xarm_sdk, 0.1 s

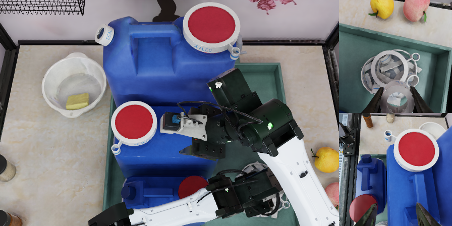R 264 -37 350, 10 61 -79, 100 -5 9, 57. L 193 -256 120, 21 -57 -79, -96 -27 -7, 40. Camera -2 -2 1076, 41 0 -91, 0 -100 0
right.set_servo_cartesian([263.7, -36.8, 349.6, 173.8, -37.7, 91.2])
right.set_gripper_position(517)
left.set_servo_cartesian([193.2, -256.2, 120.2, -175.2, -37.4, -77.4])
left.set_gripper_position(362)

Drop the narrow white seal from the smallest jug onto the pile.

right.set_servo_cartesian([267.0, -31.4, 359.1, 171.7, -40.1, 93.9])
right.set_gripper_position(525)
left.set_servo_cartesian([216.8, -276.4, 103.9, -172.7, -40.4, -75.0])
left.set_gripper_position(0)
